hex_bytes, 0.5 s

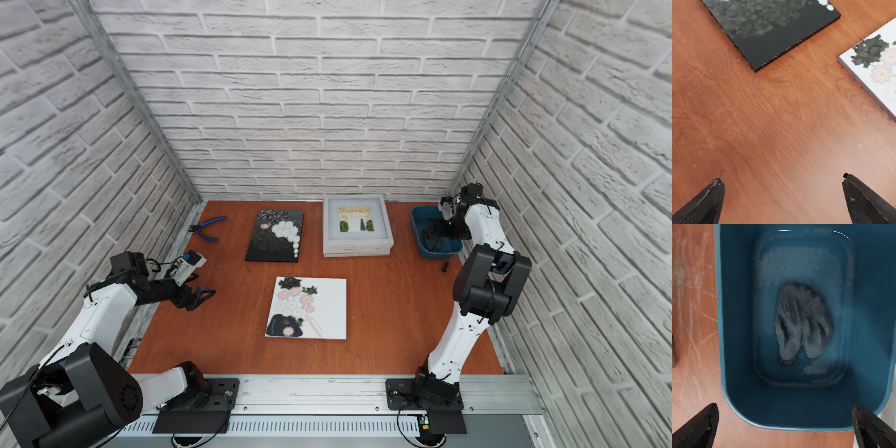R 384 681 504, -2 94 33, 100 2 1, 94. L -400 678 309, 38 78 50, 80 -1 -60, 82. Camera 802, 1 78 63, 100 -1 0

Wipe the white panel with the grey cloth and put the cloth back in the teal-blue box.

6BA7716D87FA8007E5011800800800800800800203
